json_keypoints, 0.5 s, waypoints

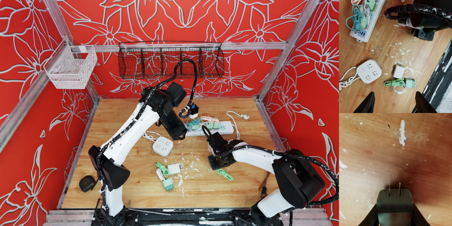R 245 -169 22, 19 3 -98, 25 -97 2, 41. L 275 30 276, 11 -34 -93, -89 -45 6, 57. Camera -134 63 880, 65 1 -76, -1 -100 -1
{"right": {"points": [222.7, -171.8, 140.3, 237.5, -138.8, 21.8, 253.0, -198.2, 23.1]}, "left": {"points": [262.3, 70.5, 387.9, 240.8, 12.4, 278.1, 309.5, 47.4, 273.3]}}

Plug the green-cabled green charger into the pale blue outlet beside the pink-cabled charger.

{"right": {"points": [195.6, -155.6, 221.5, 233.0, -109.6, 116.8, 244.3, -126.0, 115.5]}, "left": {"points": [278.3, 97.1, 352.0, 237.6, -1.6, 284.8, 266.5, 51.2, 235.1]}}
